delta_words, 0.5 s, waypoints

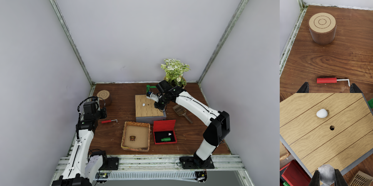R 118 680 457, -27 92 29, 51 -12 86, 23. L -281 671 414, -9 64 76, 99 0 12, 60. Camera 873, -1 76 65, 100 1 0

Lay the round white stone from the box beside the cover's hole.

R left 38 down 35 away 93 tipnear 2 cw 7 tipright 2 close 15 L right 0 open 1
